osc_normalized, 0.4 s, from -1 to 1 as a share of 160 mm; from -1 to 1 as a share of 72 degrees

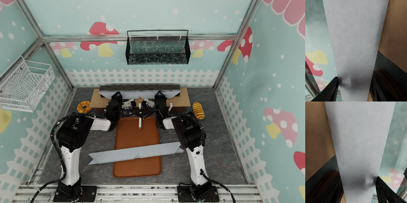R 551 -123 121, 99 2 -17, 17 1 99, 59. L 545 145 120, 99 4 -16, -16 -1 -99, 59. Camera -119 -75 894, 63 0 -78, 0 -100 0

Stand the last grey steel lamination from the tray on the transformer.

[0.006, -0.011, -0.003, -0.003, 0.001, 0.001, -0.88, 0.001, 0.001, -0.001, 0.000, 0.001, 0.000, -0.88]
